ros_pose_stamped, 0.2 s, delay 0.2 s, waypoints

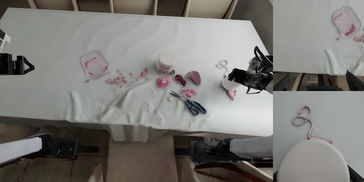R 374 -556 99, 55 -23 -80, -38 -92 0, 91. L 274 445 299, 46 -1 -89, 2 -100 3, 92. Camera -3 -6 712, 42 1 -91, 3 -100 0
right_pose: {position: {x: 0.3737, y: -0.5559, z: 0.0991}, orientation: {x: 0.932, y: -0.185, z: 0.307, w: 0.063}}
right_gripper: {position: 0.0909}
left_pose: {position: {x: 0.2736, y: 0.4447, z: 0.2986}, orientation: {x: 0.971, y: 0.015, z: 0.237, w: 0.011}}
left_gripper: {position: 0.0918}

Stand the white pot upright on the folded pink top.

right_pose: {position: {x: 0.3508, y: -0.5475, z: 0.1221}, orientation: {x: 0.929, y: -0.186, z: 0.314, w: 0.065}}
right_gripper: {position: 0.0918}
left_pose: {position: {x: 0.2736, y: 0.4447, z: 0.2989}, orientation: {x: 0.971, y: 0.015, z: 0.237, w: 0.011}}
